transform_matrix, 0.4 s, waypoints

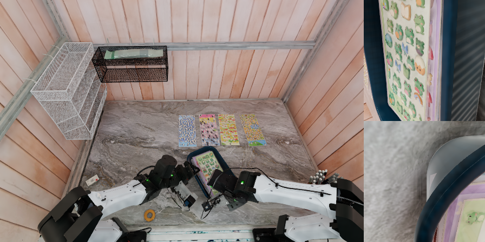R 149 -113 65, 25 2 -97, 88 40 24, 8. L 221 25 97, 34 -73 -59, -25 53 -81, 88. Camera -108 68 874, 63 -1 -78, -2 -100 -1
right matrix: -0.397 0.882 0.253 0.149 0.914 0.405 0.024 -0.113 -0.082 0.241 -0.967 0.065; gripper: 0.008
left matrix: -0.906 -0.249 0.342 0.221 -0.423 0.534 -0.732 0.025 0.000 -0.808 -0.590 0.097; gripper: 0.088

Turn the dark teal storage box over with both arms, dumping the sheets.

right matrix: -0.433 0.892 0.128 0.149 0.887 0.396 0.238 -0.120 0.162 0.216 -0.963 0.079; gripper: 0.000
left matrix: -0.906 -0.250 0.341 0.221 -0.423 0.535 -0.731 0.025 0.001 -0.807 -0.591 0.097; gripper: 0.089
